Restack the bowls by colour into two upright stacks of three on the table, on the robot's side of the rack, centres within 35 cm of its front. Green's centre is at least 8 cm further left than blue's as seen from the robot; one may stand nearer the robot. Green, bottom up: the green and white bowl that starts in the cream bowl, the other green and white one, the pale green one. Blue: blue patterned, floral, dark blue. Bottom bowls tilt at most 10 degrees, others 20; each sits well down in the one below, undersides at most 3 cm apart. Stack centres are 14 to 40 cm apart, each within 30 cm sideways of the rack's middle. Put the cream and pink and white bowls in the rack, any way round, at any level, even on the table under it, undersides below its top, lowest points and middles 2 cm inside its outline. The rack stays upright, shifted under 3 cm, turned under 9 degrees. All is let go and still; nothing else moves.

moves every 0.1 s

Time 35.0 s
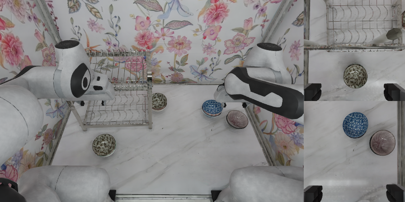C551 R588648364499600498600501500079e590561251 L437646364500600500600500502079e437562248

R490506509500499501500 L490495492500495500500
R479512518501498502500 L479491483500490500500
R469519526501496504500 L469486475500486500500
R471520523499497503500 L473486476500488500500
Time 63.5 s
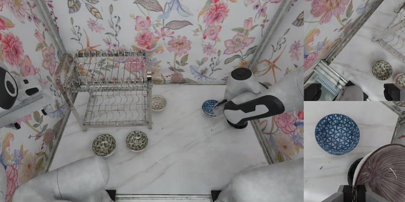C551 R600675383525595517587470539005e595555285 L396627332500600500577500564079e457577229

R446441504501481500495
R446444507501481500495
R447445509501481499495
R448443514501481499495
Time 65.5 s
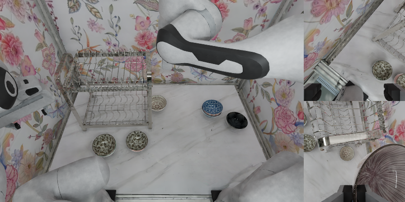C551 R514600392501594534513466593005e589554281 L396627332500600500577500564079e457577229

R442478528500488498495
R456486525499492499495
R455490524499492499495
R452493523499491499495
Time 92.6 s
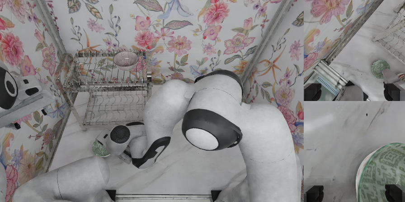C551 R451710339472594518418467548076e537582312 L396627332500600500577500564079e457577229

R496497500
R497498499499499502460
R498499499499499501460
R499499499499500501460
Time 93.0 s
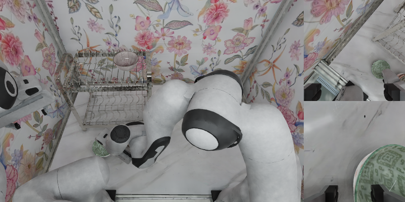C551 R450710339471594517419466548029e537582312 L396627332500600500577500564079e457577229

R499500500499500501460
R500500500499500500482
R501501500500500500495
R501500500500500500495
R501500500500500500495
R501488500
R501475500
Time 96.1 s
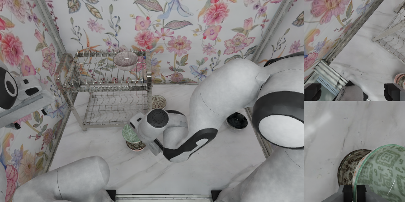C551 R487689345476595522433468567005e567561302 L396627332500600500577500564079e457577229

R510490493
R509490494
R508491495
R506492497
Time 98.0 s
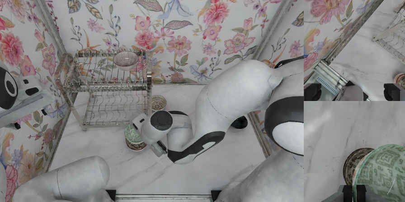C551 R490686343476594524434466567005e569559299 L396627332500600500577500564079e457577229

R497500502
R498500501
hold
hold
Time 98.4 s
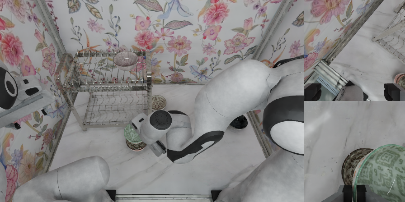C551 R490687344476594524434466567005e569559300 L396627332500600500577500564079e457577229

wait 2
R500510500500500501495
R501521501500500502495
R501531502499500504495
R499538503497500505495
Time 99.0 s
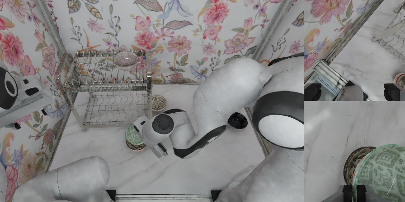C551 R491691344474593526434464566005e566561303 L396627332500600500577500564079e457577229

R496535503497500503495
R493530503497500502495
R491519501
R492511499
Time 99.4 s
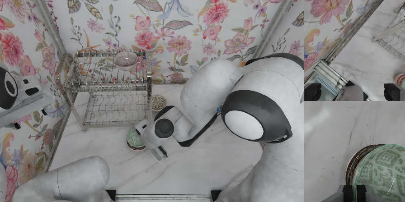C551 R491700345474593524435464567005e557566308 L396627332500600500577500564079e457577229

R495505499
R497501499
hold
R499500498
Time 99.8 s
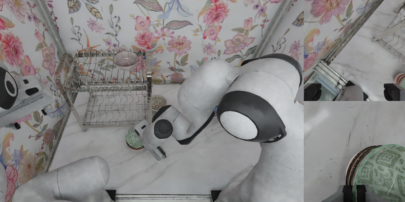C551 R490701345473593525435464566005e556567309 L396627332500600500577500564079e457577229

R499500498
R499500498
R499500498498500501526
R499500498499500500526
R499500498499500500523
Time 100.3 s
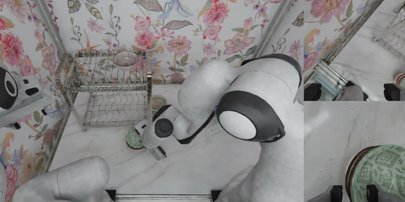C551 R490700345472593523435464567031e555567309 L396627332500600500577500564079e457577229

R500501498
hold
R502501499
R502501500
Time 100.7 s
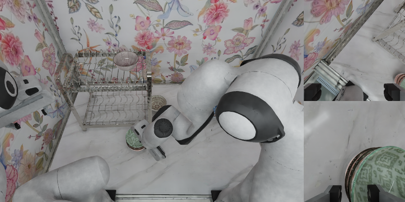C551 R489701345472593523436464567031e555567309 L396627332500600500577500564079e457577229

R503501500
R503501499
R506486496500501500500
R507483495
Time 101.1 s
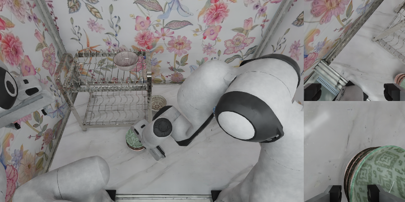C551 R489701345472593522436465568031e556567309 L396627332500600500577500564079e457577229

R512468491
R513467490
R529458497502507498540
R545454506502514496540
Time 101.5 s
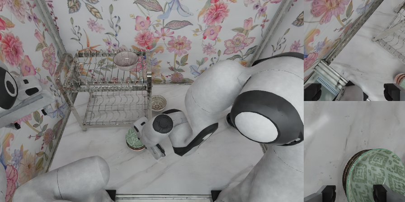C551 R490694345473594522438466571056e562563305 L396627332500600500577500564079e457577229

R556462514503516495532
R561472515503515495511
R561482516502515495500
R546490511501512496500
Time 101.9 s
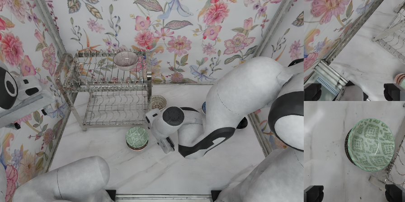C551 R504687351480594527449467579076e574558298 L396627332500600500577500564079e457577229

R543493513501511496500
R544495515501512496500
R548495518501514496500
R541494514501511497500
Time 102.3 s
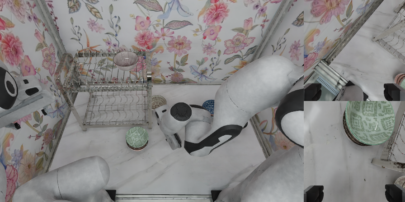C551 R515688356486595528457469585076e577557298 L396627332500600500577500564079e457577229

R542493514502512497500
R544493514502512497500
R548493516502514496500
R540493512502511497500
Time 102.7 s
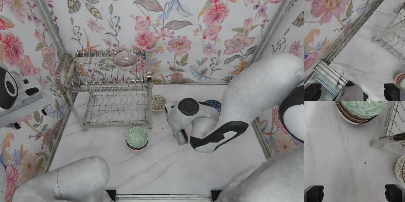C551 R526688362491595529466470589076e580557297 L396627332500600500577500564079e457577229

R541492512502512496500
R543493513502512496500
R547493516502514496500
R539493512503512497500
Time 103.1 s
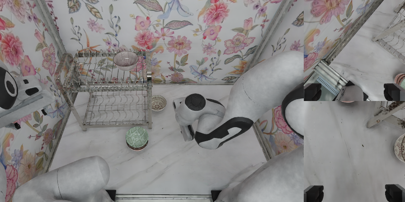C551 R537689368497596529475471592076e583556297 L396627332500600500577500564079e457577229

R540493512503512497500
R542493513502513496500
R546493516502514496500
R538492513502512496500
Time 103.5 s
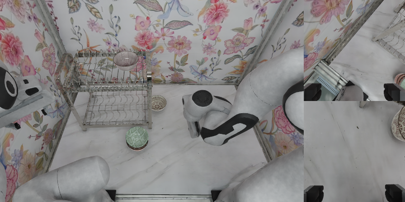C551 R548689373502596529486472595076e585556298 L396627332500600500577500564079e457577229

R539492515502512496500
R540492517503512496500
R544492521503514495500
R536492518503512496500
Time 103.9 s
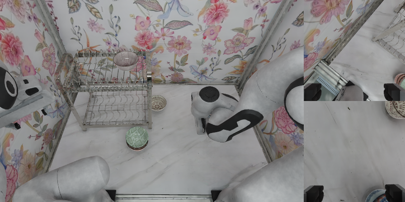C551 R559689377507596528496472596076e587556298 L396627332500600500577500564079e457577229

R537493519502512496500
R538495520502513495500
R541496522502514495500
R535497519502512495500
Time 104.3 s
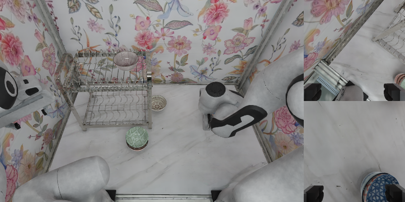C551 R570688383513595528506471596076e589556299 L396627332500600500577500564079e457577229

R531499518501511496500
R527501516501510496500
R525502515501509496500
R522502514501508496500
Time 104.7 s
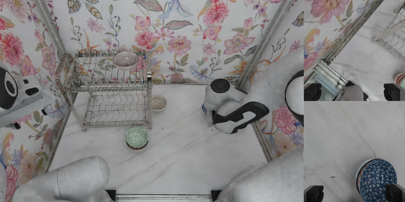C551 R577687386516595527513471595076e589557300 L396627332500600500577500564079e457577229

R519502513501507496500
R516502511501507497500
R514501510501506497500
R513501509501506497500
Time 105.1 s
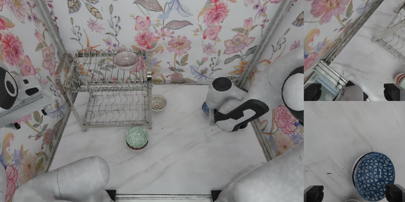C551 R581688388518595526516471594076e589557302 L396627332500600500577500564079e457577229

R513501509500505497500
R513500509500505497500
R511500508500505497500
R509500506500504497500
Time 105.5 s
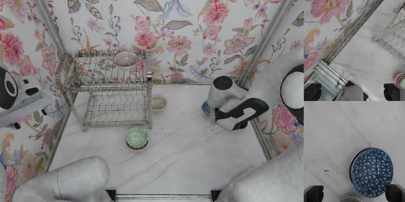C551 R583688390520595526518470594076e589557303 L396627332500600500577500564079e457577229

R506500505500504498500
R505500504501503498500
R505500504501503498500
R504500504501503498500
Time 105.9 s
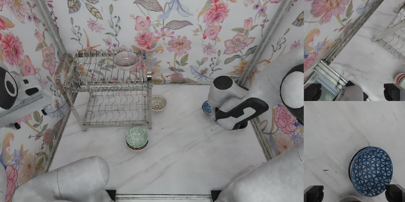C551 R584688390520595526519470594076e589557303 L396627332500600500577500564079e457577229

R504500503500502498500
R502500503
hold
hold
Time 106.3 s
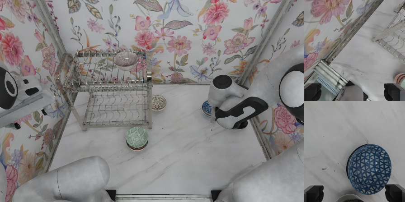C551 R585688391522594525520470593076e589557304 L396627332500600500577500564079e457577229

hold
hold
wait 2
R501511501
R502523502
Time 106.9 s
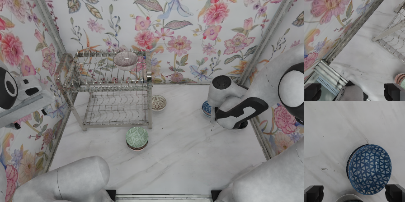C551 R585689391523594526520470593076e589558305 L396627332500600500577500564079e457577229

R503533504500501500500
R502540506
R503540508
R503536509
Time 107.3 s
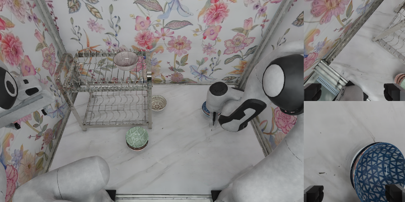C551 R586699391524594525521470593076e586561314 L396627332500600500577500564079e457577229

R502527509
R500518508
R498509506
R497502505
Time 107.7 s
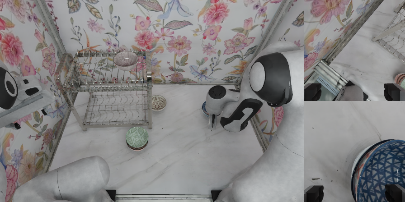C551 R587705392524594524521471593076e585565322 L396627332500600500577500564079e457577229

R496499503
R496497502
R496498502502499501460
R496498502501499501460
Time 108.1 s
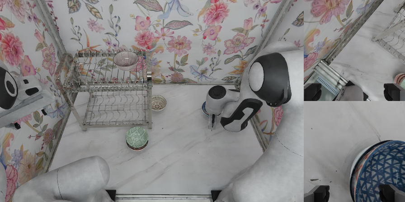C551 R587705393524594525521470593051e584566322 L396627332500600500577500564079e457577229

R497498501501499501460
R497499501501499501461
R499499500500500500482
R500500500500500500495
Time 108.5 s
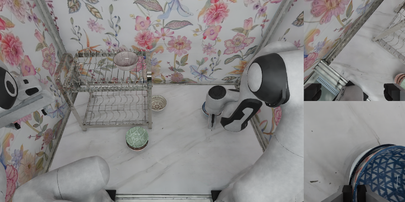C551 R586705393523594526520470593006e584566322 L396627332500600500577500564079e457577229

R500500500500500500495
R500499500500500500495
R499484501
R498469501
R490450496500502500495
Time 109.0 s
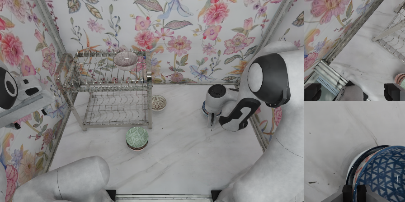C551 R586703395523594525522470593006e584565320 L396627332500600500577500564079e457577229

R484433488501503500495
R476439473501504501495
R471452460501504501495
R469469451500505501495
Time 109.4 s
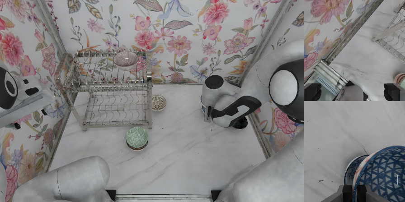C551 R578689393523593527525467591006e586558307 L396627332500600500577500564079e457577229

R478483458499504501495
R477492460499505501495
R476496462499506501495
R471497460500508501495
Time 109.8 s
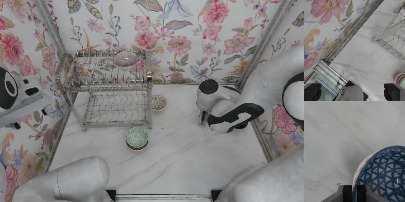C551 R569688384522594526530468590006e587556300 L396627332500600500577500564079e457577229

R478496466500506500495
R477495465500506500495
R477494463501506500495
R474495459501507500495
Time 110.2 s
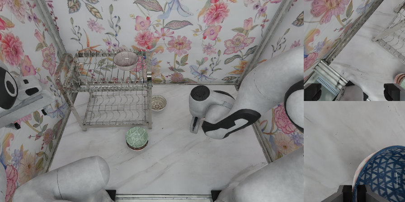C551 R560689376522594526535468588006e585556297 L396627332500600500577500564079e457577229

R481494465501506499495
R481494464501506499495
R480495463501506500495
R477496459501507500495
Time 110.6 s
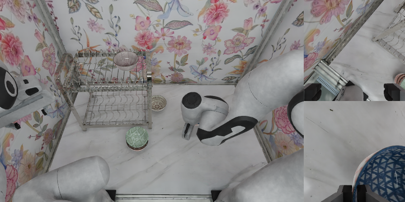C551 R551690368522594525540468586006e584556295 L396627332500600500577500564079e457577229

R484495466501505499495
R484495464501506499495
R483495463501506499495
R480496460501507499495
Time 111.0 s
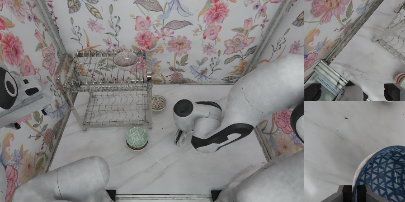C551 R542691359522594525545468583006e582556293 L396627332500600500577500564079e457577229

R487495466502505499495
R486495466502506499495
R486496464502507499495
R483496461502507499495
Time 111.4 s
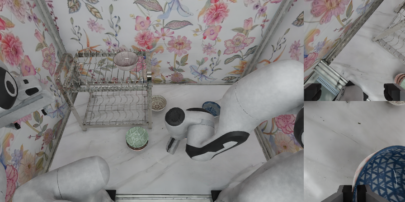C551 R534692350522595524550468580006e580556291 L396627332500600500577500564079e457577229

R488496467502505498495
R487497467502505498495
R486498466501506499495
R482499463501507499495
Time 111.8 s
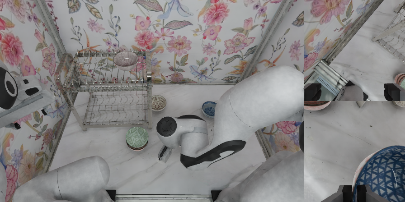C551 R526693341521595525554468578006e578556289 L396627332500600500577500564079e457577229

R488499471501506498495
R486500470501506498495
R483501470501506498495
R477503467501507498495
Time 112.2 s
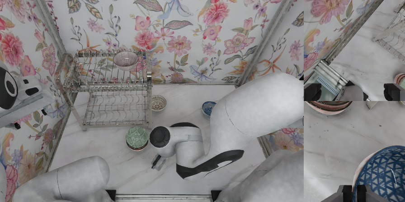C551 R520693331521595525559467574006e577556287 L396627332500600500577500564079e457577229

R482503474501505498495
R479506473500506497495
R478509472500507497495
R476510471500507497495
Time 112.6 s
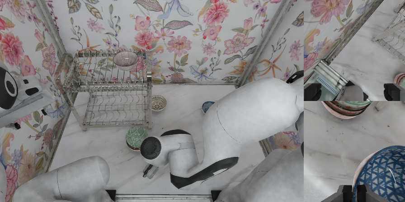C551 R513694323521594526563467570006e573556288 L396627332500600500577500564079e457577229

R480510475500506497495
R486515481499504497495
R492518487499504497495
R496519492500503497495
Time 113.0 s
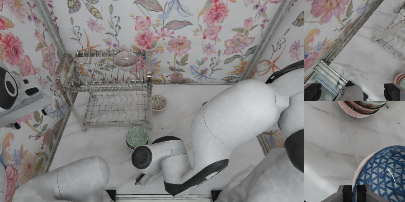C551 R507698317522595524566468568006e567558291 L396627332500600500577500564079e457577229

R497518494500502497495
R496516495
R496513496
R496511496
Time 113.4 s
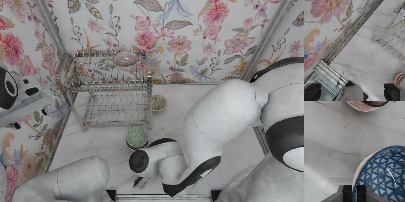C551 R506703315523594523567467567006e563560295 L396627332500600500577500564079e457577229

R497510497
R498509497501500499495
R498509497
R499506499
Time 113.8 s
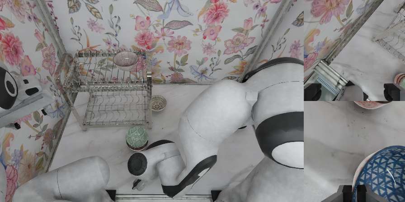C551 R505705314523594523567467566006e560561297 L396627332500600500577500564079e457577229

R500504500
R501502501
R501501502
R502500502
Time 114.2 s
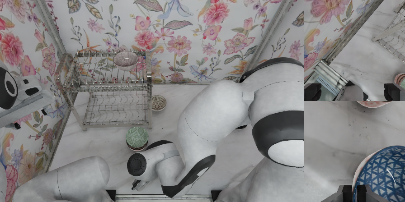C551 R505706314523594523567467566006e559562298 L396627332500600500577500564079e457577229

R502500502
R502500501
hold
hold
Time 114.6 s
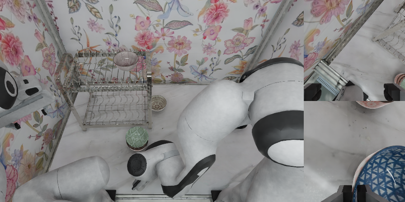C551 R505706314523594524567467567006e559562298 L396627332500600500577500564079e457577229

hold
R501506501497500500495
R500513500494500501495
R499512500494500501495
R498510501494500501495
R498505502496500501495
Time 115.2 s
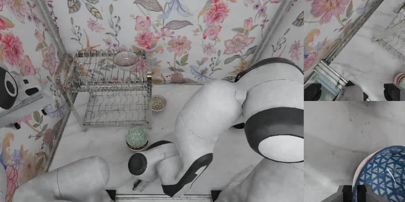C551 R506709314524595521568468567006e557563300 L396627332500600500577500564079e457577229

R497502502497499502495
R497500503497499502495
R498499503497499502495
R499500503498499501526
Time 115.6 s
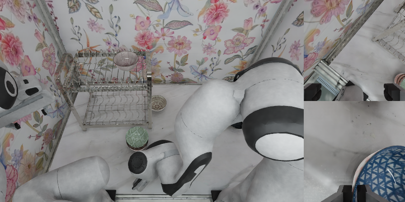C551 R505709314523595519568470567008e557564301 L396627332500600500577500564079e457577229

R500500501498499500526
R500500499499499500522
R500500497
R500500497
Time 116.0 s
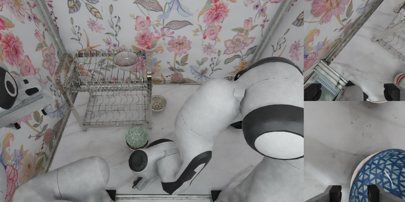C551 R505709315522596519567471568031e557564301 L396627332500600500577500564079e457577229

R501500497
R501500498
hold
R498483497
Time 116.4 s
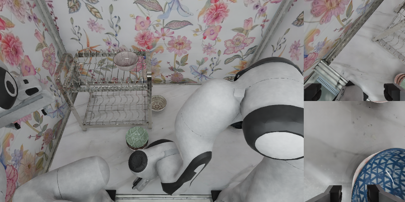C551 R504709314522596518567471568031e558563300 L396627332500600500577500564079e457577229

R495467494
R504453506501500500540
R515444521504499500540
R529453533506499500533
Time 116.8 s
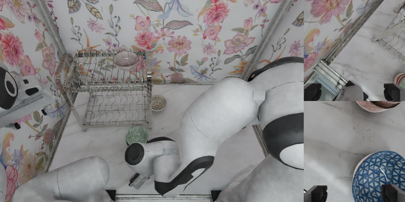C551 R503700315522596515568474569071e563560295 L396627332500600500577500564079e457577229

R541467538506500499511
R547480537505500499500
R539490526503500499500
R536493525
